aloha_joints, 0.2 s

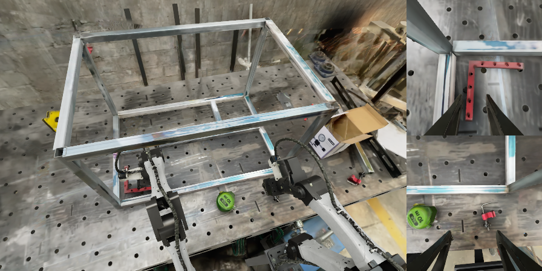R joints 4 63 54 -57 4 8, 252 -205 146, 40 -4 -91, -9 -100 0, 73. L joints 3 130 109 -63 -33 -81, 453 328 67, 4 55 -84, 100 -7 0, 40. Camera 58 188 954, 52 -20 -83, -31 -95 3
[0.059, 2.276, 1.896, -1.107, -0.580, -1.417, 0.43, 0.065, 1.107, 0.938, -0.986, 0.067, 0.140, 0.79]

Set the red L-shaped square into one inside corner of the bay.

[0.062, 2.277, 1.886, -1.097, -0.581, -1.408, 0.43, 0.065, 1.107, 0.938, -0.986, 0.067, 0.140, 0.79]
